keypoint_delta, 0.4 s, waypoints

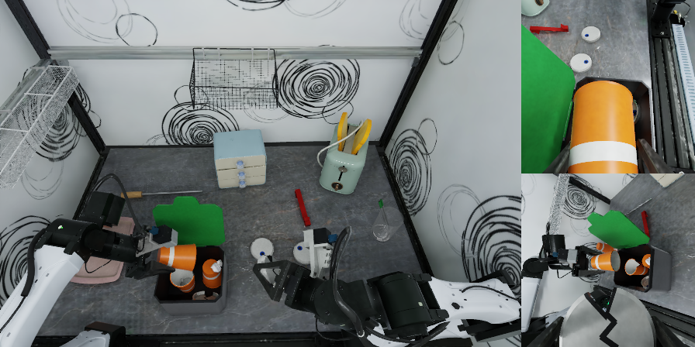R 26 566 215, -75 41 53, 54 83 13, 74. L -209 680 299, 73 67 10, 11 3 -99, 54. Camera 895, 1 77 63, 100 -1 0

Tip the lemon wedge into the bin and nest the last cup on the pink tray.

R500500500507512503491489498 L510487496448540511453545464
